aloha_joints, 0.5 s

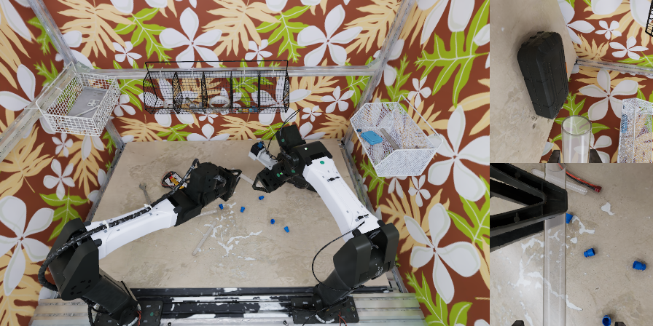R joints 19 91 93 -66 -26 -20, 324 -116 244, 22 54 -81, 73 -64 -23, 53. L joints -45 92 67 4 -7 -92, 364 -42 235, 73 -58 -37, 28 -24 93, 14. Camera -124 -64 874, 65 0 -76, -2 -100 -1
[-0.789, 1.601, 1.162, 0.069, -0.122, -1.603, 0.15, 0.334, 1.580, 1.630, -1.158, -0.449, -0.344, 0.57]

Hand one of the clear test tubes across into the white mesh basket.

[-0.787, 1.594, 1.167, 0.074, -0.121, -1.600, 0.00, 0.348, 1.577, 1.625, -1.171, -0.458, -0.334, 0.57]
